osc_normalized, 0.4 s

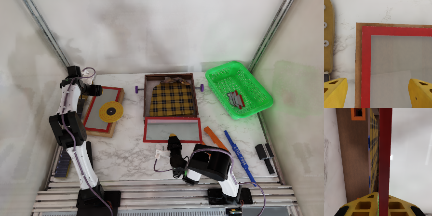R 279 -46 89, 99 12 -8, 8 2 100, 2. L 555 391 119, 51 -13 -85, -15 -99 5, 60. Camera -104 1 986, 52 0 -85, -2 -100 -1

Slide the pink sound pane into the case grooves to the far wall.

[0.012, -0.024, -0.038, -0.026, 0.006, 0.032, 1.00, 0.000, 0.000, 0.000, 0.000, 0.000, 0.000, -0.30]
